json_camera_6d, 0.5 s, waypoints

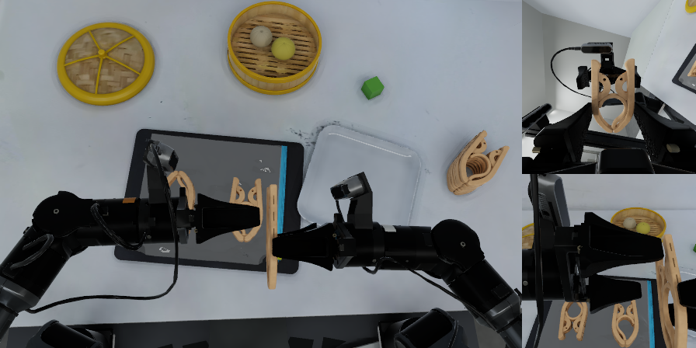R 23 89 576, -100 1 -6, -6 11 99, 68. L -20 54 571, 99 -2 11, -10 11 99, 99. Camera 901, 5 -35 -94
{"right": {"position": [0.023, 0.089, 0.576], "rotation": [-0.013, -0.994, 0.107, -0.057, 0.108, 0.993], "gripper": 0.068}, "left": {"position": [-0.020, 0.054, 0.571], "rotation": [0.034, 0.994, -0.106, -0.104, 0.109, 0.989], "gripper": 0.099}}

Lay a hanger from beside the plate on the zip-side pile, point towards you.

{"right": {"position": [0.023, 0.090, 0.572], "rotation": [-0.021, -0.995, 0.098, -0.066, 0.099, 0.993], "gripper": 0.061}, "left": {"position": [-0.019, 0.053, 0.571], "rotation": [0.033, 0.994, -0.103, -0.100, 0.106, 0.989], "gripper": 0.100}}
